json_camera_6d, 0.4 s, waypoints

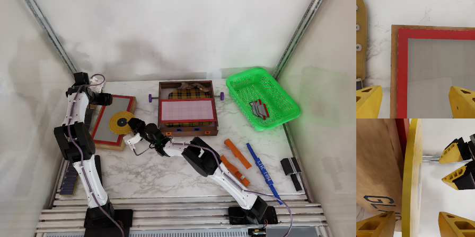R -248 27 1067, -81 -43 40, -10 -57 -82, 41. L -390 -99 1084, 13 1 99, 99 8 -13, 60. Camera 986, -1 -52 -85
{"right": {"position": [-0.248, 0.027, 1.067], "rotation": [-0.576, 0.701, -0.420, -0.098, -0.570, -0.816], "gripper": 0.041}, "left": {"position": [-0.390, -0.099, 1.084], "rotation": [0.082, -0.997, -0.004, 0.988, 0.082, -0.129], "gripper": 0.060}}

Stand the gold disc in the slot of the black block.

{"right": {"position": [-0.248, 0.027, 1.068], "rotation": [-0.577, 0.700, -0.421, -0.096, -0.570, -0.816], "gripper": 0.036}, "left": {"position": [-0.390, -0.100, 1.084], "rotation": [0.079, -0.997, 0.000, 0.988, 0.078, -0.131], "gripper": 0.060}}
